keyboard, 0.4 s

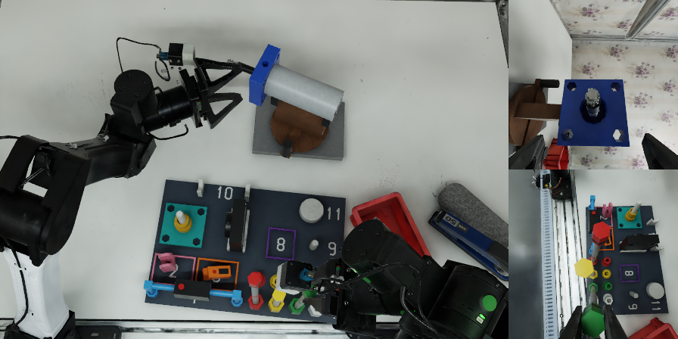R 88 754 93, -60 80 8, 14 0 99, 18. L -28 834 465, 92 4 39, 2 -100 5, 89. Camera 990, 1 94 34, 100 -1 0

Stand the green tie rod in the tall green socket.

R> a2 f7 w1 x18
